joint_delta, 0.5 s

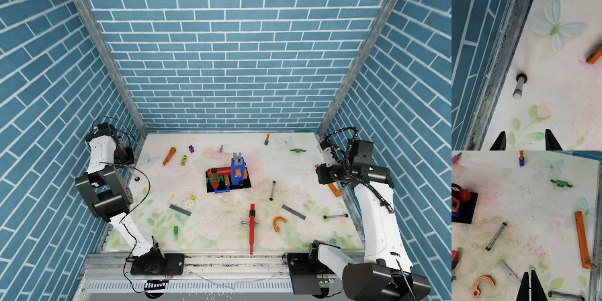R joints -15 62 68 -61 -17 -22, 275 -323 257, 60 14 -79, 23 -97 0, 0. L joints 27 111 101 -66 0 3, 380 496 158, 22 11 -97, 40 -92 -1, 36. Camera -123 35 861, 64 0 -77, 0 -100 -1

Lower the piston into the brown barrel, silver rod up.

L521508501519507508499
